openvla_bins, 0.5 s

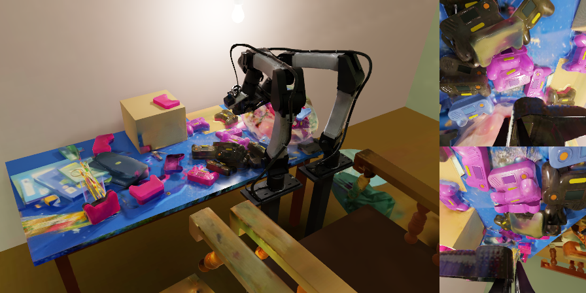R 138 -161 1452, -55 75 36, 53 65 -54, 9. L 90 -145 1421, -23 73 64, -64 -61 47, 7. Camera 864, 0 -84 -55

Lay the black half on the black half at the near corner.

128 130 128 128 128 127 0 128 127 127 128 128 128 72
